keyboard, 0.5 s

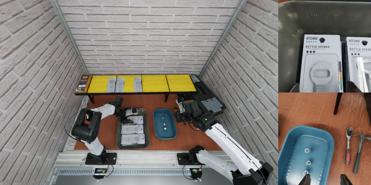R 270 689 371, -16 78 61, 96 -1 26, 42. L -50 828 398, 66 75 1, 4 -2 -100, 59. Camera 886, 1 78 63, 100 -1 0

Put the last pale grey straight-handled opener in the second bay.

L> f8 w2 x1
